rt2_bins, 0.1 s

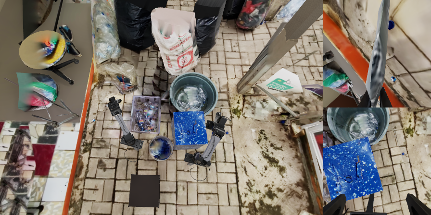R 271 -349 305, 48 1 -88, 3 -100 1, 92. L 365 719 -199, 21 61 -76, -53 -59 -61, 13. Camera -233 -45 1748, 35 9 -93, 26 -97 0

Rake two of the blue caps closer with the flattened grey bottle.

0 128 128 128 128 128 128 0 122 123 128 128 128 128 255
